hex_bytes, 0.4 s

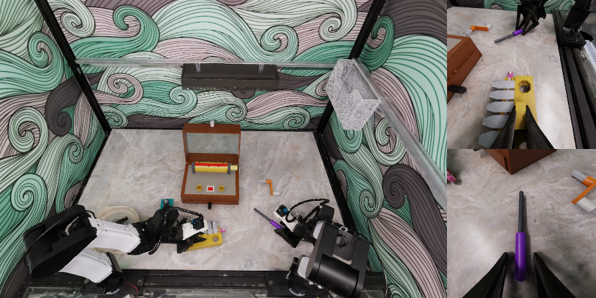R 229 886 368, -54 71 45, 64 0 77, 38. L -70 854 316, 81 57 15, 18 0 -98, 14. Camera 900, 1 75 66, 100 -1 0

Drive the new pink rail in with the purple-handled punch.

8007FC7FF7F8820814FFF800800800800800800FFF
